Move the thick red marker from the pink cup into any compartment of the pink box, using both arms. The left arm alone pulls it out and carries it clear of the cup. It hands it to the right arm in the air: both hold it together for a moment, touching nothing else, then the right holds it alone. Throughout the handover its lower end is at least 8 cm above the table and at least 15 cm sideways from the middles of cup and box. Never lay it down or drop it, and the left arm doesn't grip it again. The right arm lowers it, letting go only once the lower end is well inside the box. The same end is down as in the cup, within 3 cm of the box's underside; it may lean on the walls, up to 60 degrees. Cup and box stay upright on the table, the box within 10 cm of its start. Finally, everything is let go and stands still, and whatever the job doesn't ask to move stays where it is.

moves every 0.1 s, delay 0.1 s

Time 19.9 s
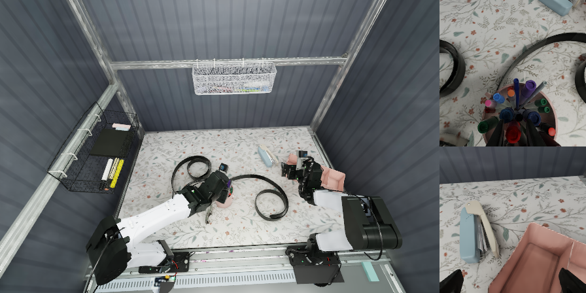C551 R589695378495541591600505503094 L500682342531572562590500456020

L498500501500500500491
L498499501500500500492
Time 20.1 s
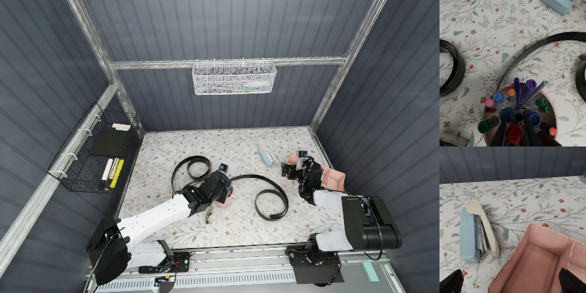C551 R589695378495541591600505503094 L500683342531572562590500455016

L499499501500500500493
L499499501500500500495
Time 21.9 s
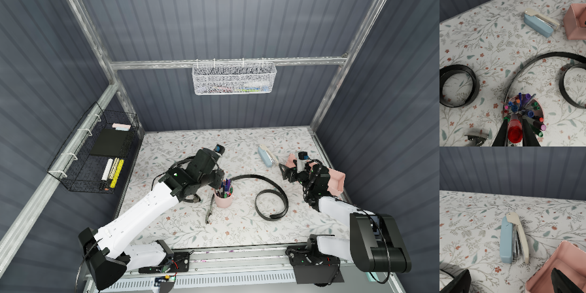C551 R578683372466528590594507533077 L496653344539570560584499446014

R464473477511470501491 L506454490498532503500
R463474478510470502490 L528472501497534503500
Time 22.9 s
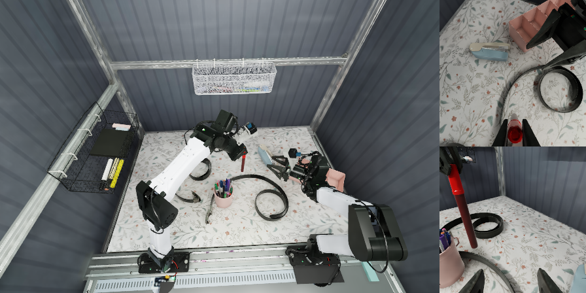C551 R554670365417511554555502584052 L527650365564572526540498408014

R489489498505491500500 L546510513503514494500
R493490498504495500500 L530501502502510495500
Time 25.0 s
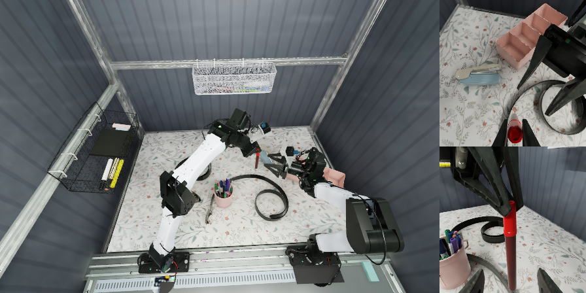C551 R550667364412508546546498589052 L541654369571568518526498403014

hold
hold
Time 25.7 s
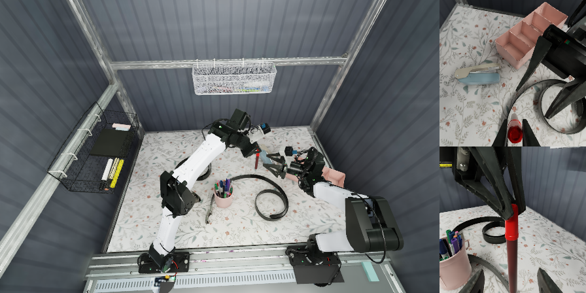C551 R548667364411508545545498589051 L541654369571568518526498403014

R481501512501503498488
R482501514501503498489
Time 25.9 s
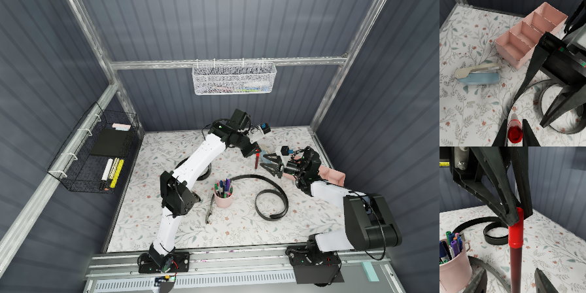C551 R544667365410509544543497590045 L541655369571568518526498403014

R486501513501504498488
R489501512501504499492
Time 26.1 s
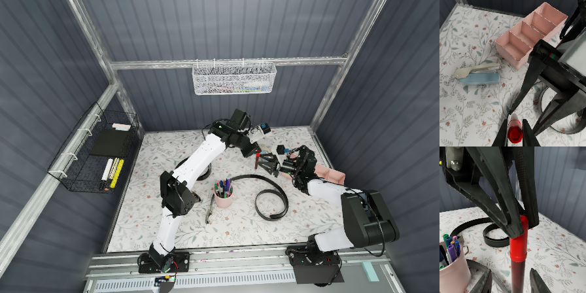C551 R541668367410509543543497590036 L541655369571568518526498403014

R493501509501504499490
R495501508501503499493
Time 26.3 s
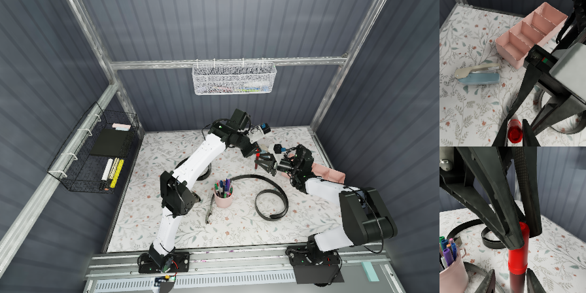C551 R539668368411510544544496590030 L541655369571568518526498403014

R498500506500503500493
R499499505501502500495
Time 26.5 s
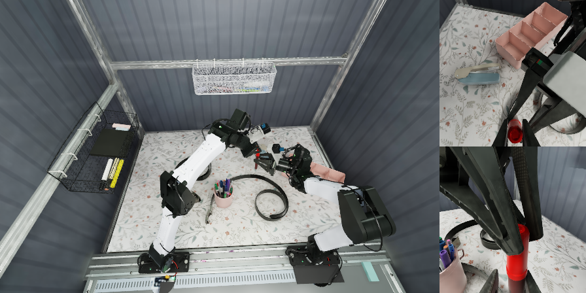C551 R538668369411510544544496590024 L541655369571568518526498403014

R500500504500502500488
R499500503500502500488
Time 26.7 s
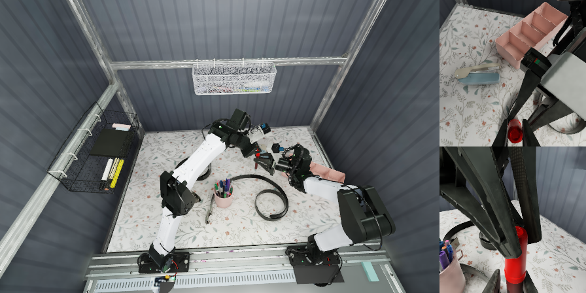C551 R538668369411510545545496589019 L541655369571568518526498403014

R500499502500502500490
R499499501500501500492
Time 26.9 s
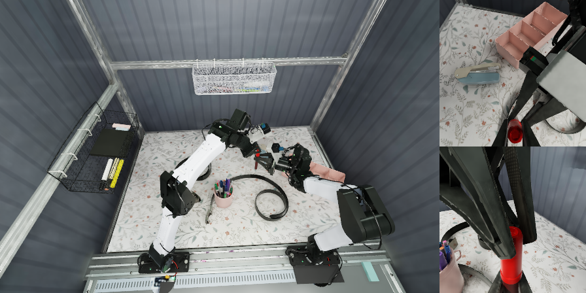C551 R538668370412510546546496589014 L541655369571569517526498403014

R499499501500501500495
R499499501501501500495
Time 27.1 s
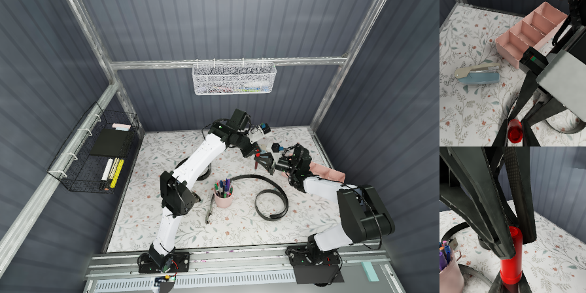C551 R538668370412510546546496589013 L541655369571569518526498403014

R499499500501501500504
hold
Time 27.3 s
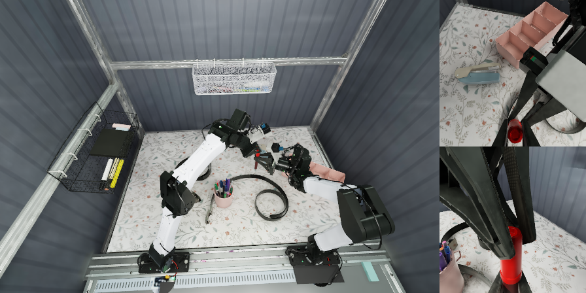C551 R538668370412510546546497589013 L541655369571569518526498403014

hold
hold
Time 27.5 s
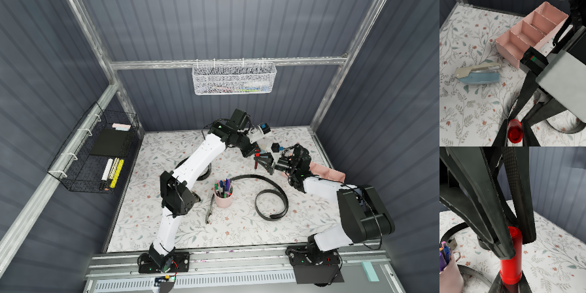C551 R538668370412510546546497589013 L541655369571569518526498403014

hold
hold
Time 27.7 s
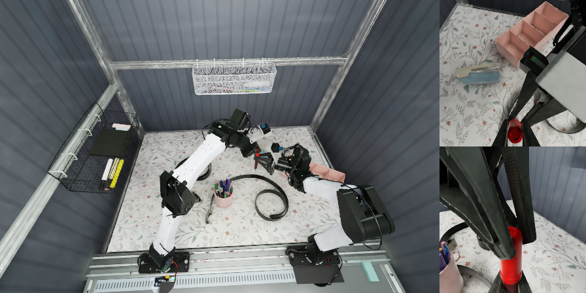C551 R538668370412510547547496588013 L541655370571569518526498403014

hold
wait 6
L501499500500500500521
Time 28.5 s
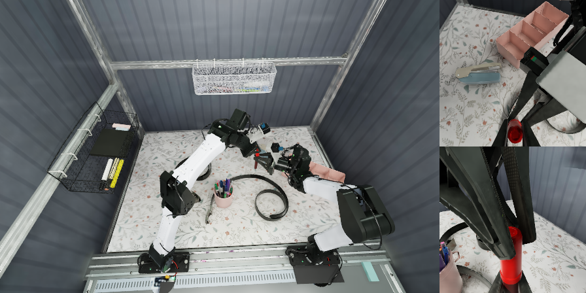C551 R538668370412510547547496588013 L541655370571569518526498403014

L501499500500500500521
L501499499501500500513
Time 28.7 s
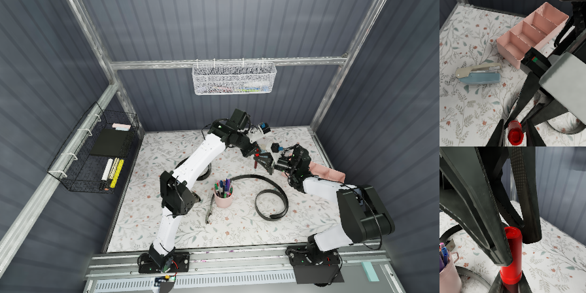C551 R537667370412509547547495588013 L541655370571568518527498404027

R503504500
R503504500
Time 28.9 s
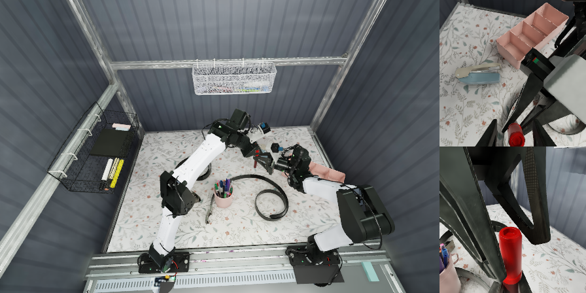C551 R537667370412508547547494588013 L541654370571568518527498404034

R503504500
R503504500 L491493498
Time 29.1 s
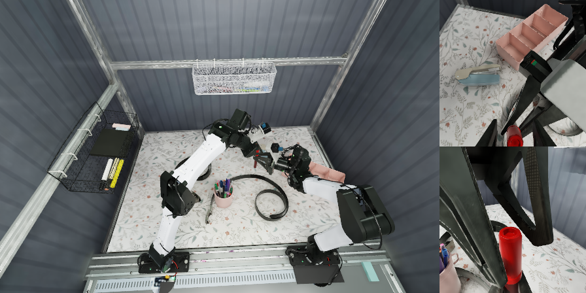C551 R537667370412508547547494588013 L542654369571568518526498404034

R501504499 L484484497
R514503497 L470476493
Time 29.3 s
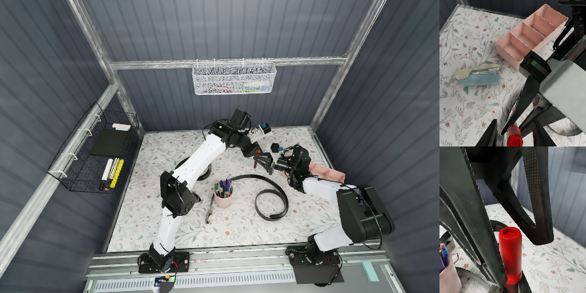C551 R537667370412509547547494588013 L542654369571568518526498404034

R527501496 L458467489
R549501500497502498500 L447468487
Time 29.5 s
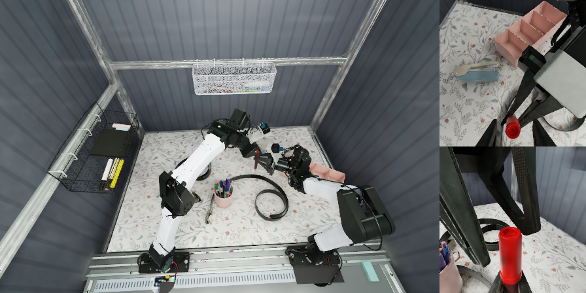C551 R539668370412510547547495588013 L539653368570569518527498404034

R560501503496503497500 L443478484
R567506510493505495500 L453493484499503500500
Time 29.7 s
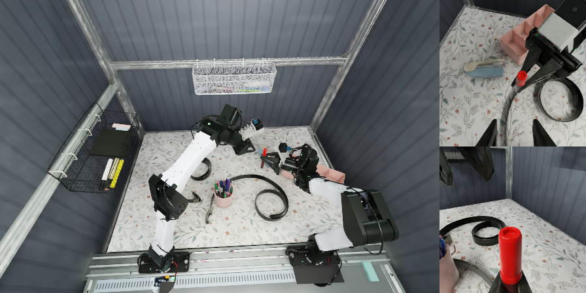C551 R549668371415511551551496586013 L530646367571568521528500404034

R566507517492506494500 L465500488498504500500
R566506522491506493500 L481503492498504500500
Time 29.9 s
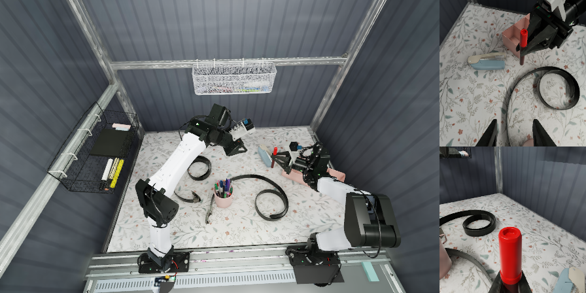C551 R561669373418515556556497583013 L522644365571568521529500404034

R566512523489507493500 L490504494498504500500
R567519523486507493500 L495501494499503500500
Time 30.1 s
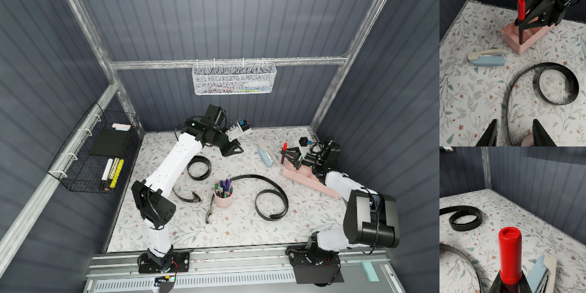C551 R573667378423519561561495579013 L520645364570568520528499404034

R567521521485508494500 L496499495
R563519520486507494500 L496499496
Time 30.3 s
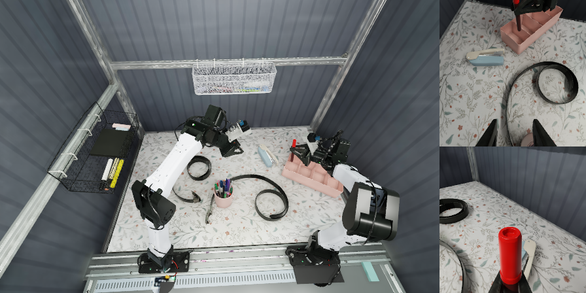C551 R586669383428525565566496575013 L520646364571568519527499404034

R560518518487508495500 L496498496
R547517513489506496500 L496498496
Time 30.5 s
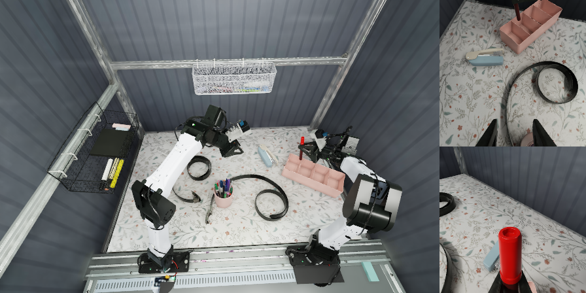C551 R597670388433531568570497571013 L520646364571568519527499404034

R537517510490505497500 L496498497
R519514505492502499500 L498499499
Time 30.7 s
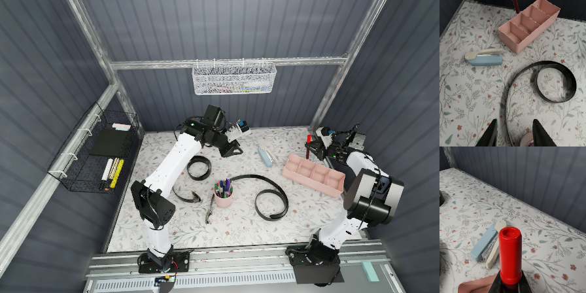C551 R605671390437535569573498568013 L519645363571568518526499403034

R509511503494501500500
R503508501496500500500
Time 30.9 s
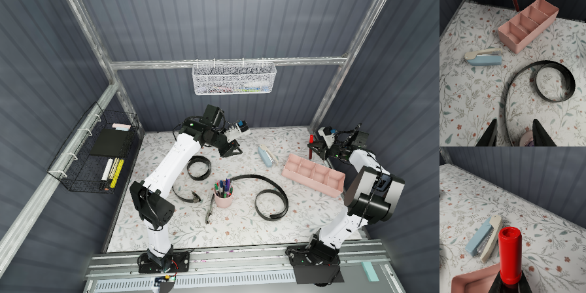C551 R608672391438538569574499567013 L519645363571568518526498403034

R502506502
R503505503
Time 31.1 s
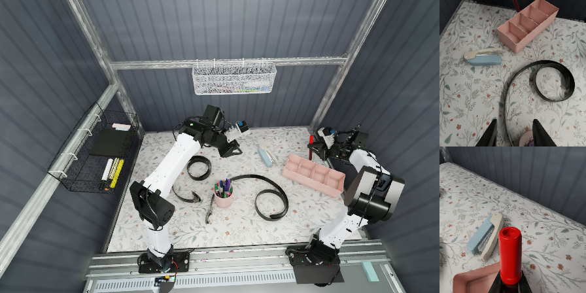C551 R608673390438539568574500567013 L519645363571568517525498403034

R503504503
R503504503
